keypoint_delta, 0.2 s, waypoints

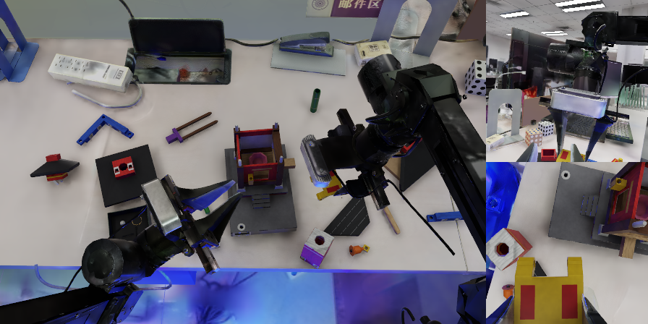R 142 666 333, -39 92 -6, -27 -6 96, 43. L -26 580 272, 81 -37 47, 48 -7 -88, 25. Camera 862, -1 88 48, 100 1 0

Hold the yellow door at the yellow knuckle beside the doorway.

R504485495468488514492494497 L500498499499498499493499506
